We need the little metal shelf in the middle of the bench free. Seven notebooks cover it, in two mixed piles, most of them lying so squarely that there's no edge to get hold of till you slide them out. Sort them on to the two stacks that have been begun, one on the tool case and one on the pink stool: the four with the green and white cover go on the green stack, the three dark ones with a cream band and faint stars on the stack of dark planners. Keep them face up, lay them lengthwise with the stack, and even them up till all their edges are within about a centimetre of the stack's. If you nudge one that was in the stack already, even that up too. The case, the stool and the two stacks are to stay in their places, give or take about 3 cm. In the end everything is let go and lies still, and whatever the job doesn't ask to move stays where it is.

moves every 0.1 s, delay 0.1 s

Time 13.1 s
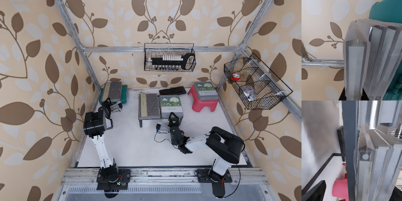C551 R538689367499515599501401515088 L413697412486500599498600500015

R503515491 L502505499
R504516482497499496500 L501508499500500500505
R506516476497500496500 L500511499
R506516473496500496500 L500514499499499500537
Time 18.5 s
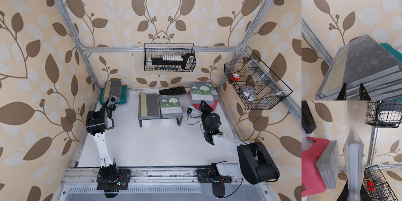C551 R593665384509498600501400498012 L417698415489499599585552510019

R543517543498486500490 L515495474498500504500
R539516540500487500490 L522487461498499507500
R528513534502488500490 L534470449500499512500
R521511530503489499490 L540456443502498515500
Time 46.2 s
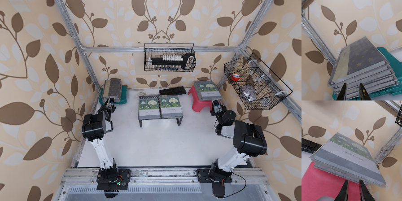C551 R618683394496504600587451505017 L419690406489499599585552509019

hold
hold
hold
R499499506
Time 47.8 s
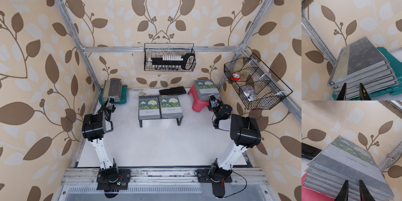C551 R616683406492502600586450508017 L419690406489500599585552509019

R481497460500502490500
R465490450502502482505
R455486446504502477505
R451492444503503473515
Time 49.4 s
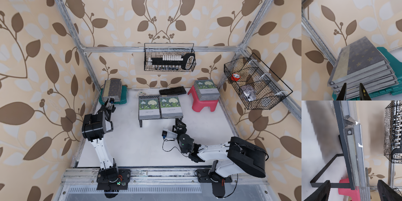C551 R542685354487516598510402517074 L419690406489500599585552509019

R497499509501507489500
R504498507501505493500
R506499504501504496500
R508499502501504498500
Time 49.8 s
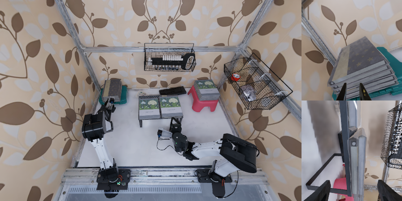C551 R538685356492516598500401516074 L419690406489500599585552509019

R507499502501504499500
R507499502501504500500
R507499502501504500500
R505498501501503501500
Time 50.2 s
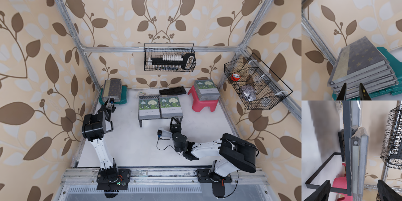C551 R539685356493516599499401516074 L419690406489500599585552509019

R504498501
R502498501
R501498500
hold
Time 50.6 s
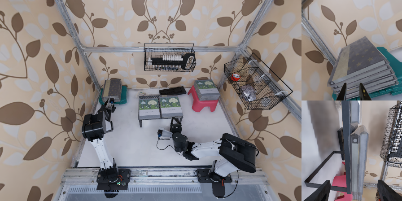C551 R539685356495515599499401515074 L419690406489500599585552509019

hold
hold
hold
R500501506
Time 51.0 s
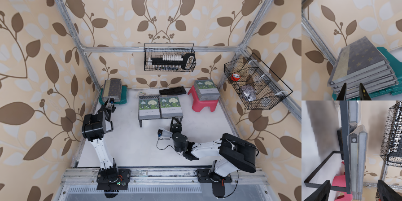C551 R540685356495515599499401515074 L419690406489500599585552509019

R500502512
R499504521500499500500
R495504526500497500500
R492502527500495500500
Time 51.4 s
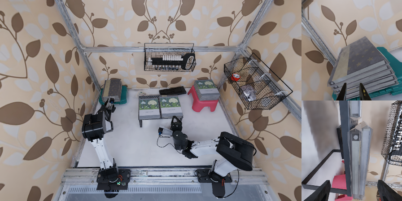C551 R541686360498515599500401515074 L419690406489500599585552509019

R490501524500494500500
R490507517500494500500
R490515510500495500500
R491521504500496500500
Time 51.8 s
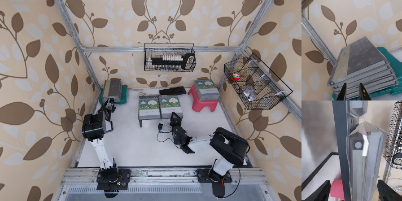C551 R541688368497515599500401515074 L419690406489500599585552509019

R493521502501497500500
R496517496500497499500
R498516489498497497500
R500517481496497495500
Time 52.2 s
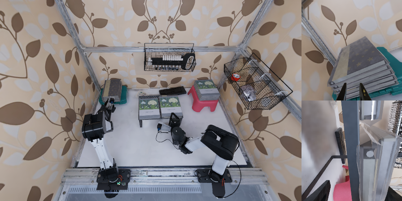C551 R540690369496511599505401511074 L419690406489500599585552509019

R501517475495497494500
R501517471495497494500
R502517471494498494500
R503517477495499494500
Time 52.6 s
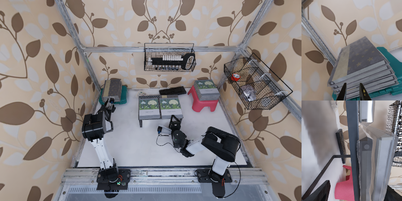C551 R539690363494510599505401511075 L419690406489500599585552509019

R504517482495499493500
R504503492499500494483
R504489498503499494483
R503486501506499493469
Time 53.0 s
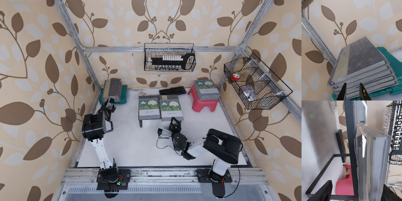C551 R539689360494509599506401509063 L419690406489500599585552509019

R503484503508499494479
R501485502507499496471
R501489501504499496482
R499494500501498496470
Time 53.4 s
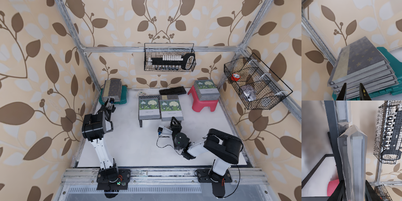C551 R540684361495502600504400502025 L419690406489500599585552509019

R499497500500498497479
R499501499499498497489
R499500499500499498489
R500500500500499499489
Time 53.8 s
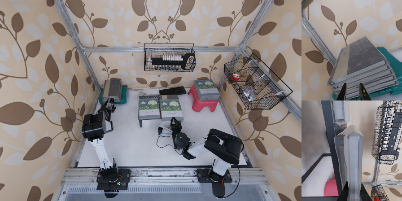C551 R540683361495501600501400501012 L419690406489500599585552509019

hold
hold
R500490499
R500481499501499500490
R500473499502499500490
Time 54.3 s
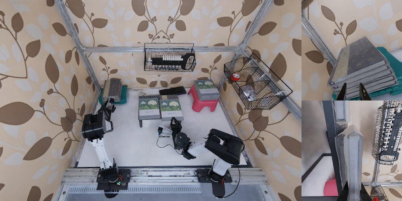C551 R540682361495502600500400502012 L419690406489500599585552509019

R500467500504499501490
R498475501503500501490
R497482502503500502490
R496487502502500502490
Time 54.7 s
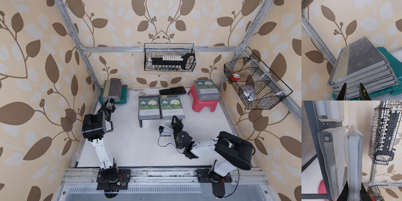C551 R541677360494501600499400501012 L419690406489500599585552509019

R497488502502500503490
R497487501503500503490
R497485502503500504490
R498485501504500504490
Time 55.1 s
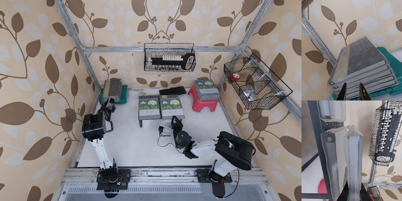C551 R540677360494502600497400501012 L419690406489500599585552509019

R498488501503500504490
R500493500502500503490
R500496500
R500497499
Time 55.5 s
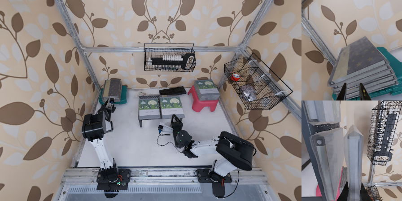C551 R540674361494500600499400499012 L419690406489500599585552509019

R500498500
hold
hold
hold
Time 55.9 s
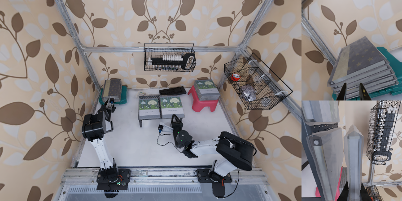C551 R540674361494499600500400499012 L419690406489500599585552509019

hold
R506498502 L502499494500500501500
R512495503 L505497488500500502500
R528493511 L517493476499500505500
R540497517 L527482468500500508500
